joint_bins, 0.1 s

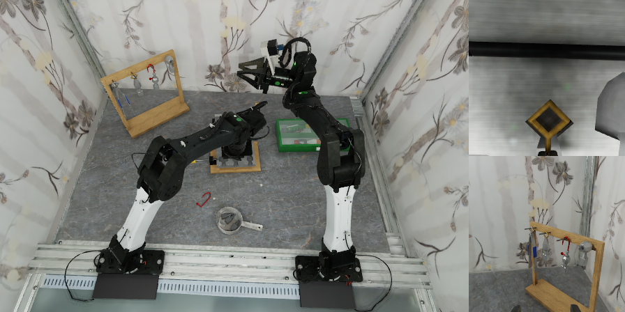R joints 14 127 108 33 -68 12, 508 -18 342, 13 99 9, 99 -13 0, 31. L joints -45 129 113 -62 -11 -50, 369 -6 73, 27 3 -96, 11 -99 0, 3. Camera -149 -6 903, 53 0 -85, 3 -100 1

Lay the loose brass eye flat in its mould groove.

128 128 128 128 128 128 81 128 128 128 128 127 128 48
